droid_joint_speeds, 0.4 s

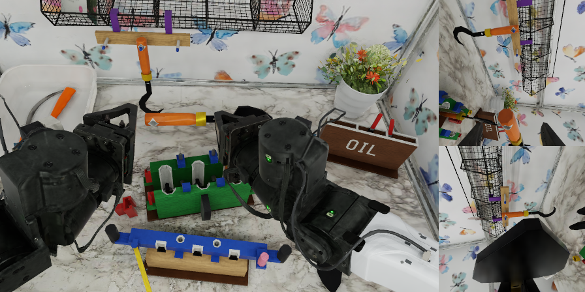R joints 44 78 57 7 18 98, 349 -43 296, 89 41 -21, -22 -3 -98, 12. L joints -45 66 53 -3 -27 -92, 320 100 310, 94 -27 -23, 19 -16 97, 59. Camera 1 -4 698, 59 -7 -80, -3 -100 6

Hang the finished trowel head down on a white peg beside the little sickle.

[0.00, 0.00, 0.01, -0.02, 0.01, -0.01, 1.00, -0.18, 0.07, 0.03, 0.04, -0.15, -0.19, 0.38]
